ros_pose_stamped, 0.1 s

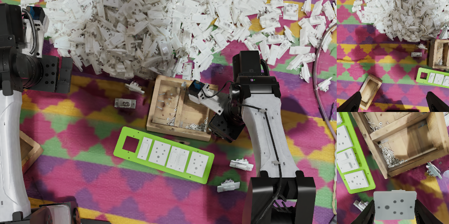R 283 -131 114, 8 20 -98, 89 -46 -2, 55. L 276 246 306, 44 1 -90, 0 -100 -1, 95. Camera -84 -46 1071, 37 4 -93, 12 -99 0
right_pose: {position: {x: 0.2835, y: -0.1312, z: 0.1143}, orientation: {x: -0.849, y: -0.516, z: -0.087, w: 0.066}}
right_gripper: {position: 0.0554}
left_pose: {position: {x: 0.2764, y: 0.2462, z: 0.3060}, orientation: {x: -0.974, y: 0.002, z: -0.226, w: 0.007}}
left_gripper: {position: 0.0946}

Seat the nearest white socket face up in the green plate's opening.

right_pose: {position: {x: 0.2760, y: -0.0948, z: 0.1199}, orientation: {x: -0.841, y: -0.529, z: -0.100, w: 0.049}}
right_gripper: {position: 0.0438}
